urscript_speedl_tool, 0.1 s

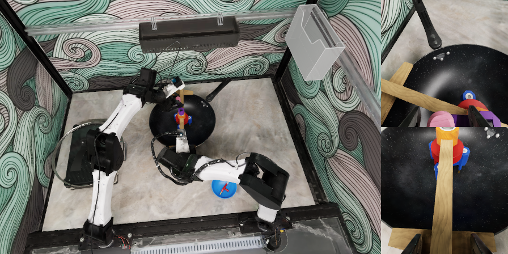R -53 859 418, -5 61 79, 100 -1 7, 50. L -73 800 619, 72 63 29, 36 2 -93, 49. Camera 968, -2 86 52, 100 3 0

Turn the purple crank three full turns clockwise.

speedl(in_tool([-0.007, 0.004, -0.123, 0.01, -0.05, -0.05]), a=5) # right
rq_move(116) # right
speedl(in_tool([0.001, 0.026, -0.121, -0.03, -0.04, -0.02]), a=5) # left
rq_move(118) # left
